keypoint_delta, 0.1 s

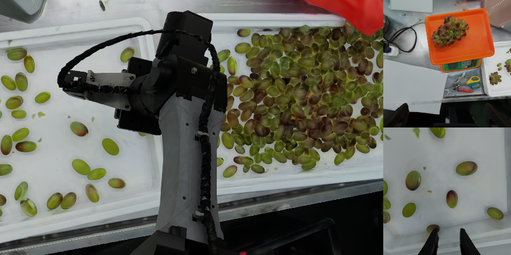R 302 978 20, -2 100 -5, 18 5 98, 29. L -300 668 -114, -1 88 47, 100 -2 4, 93. Camera 1054, 39 92 -2, 92 -39 0

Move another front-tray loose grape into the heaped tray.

R490501501504504507503499517 L500500500
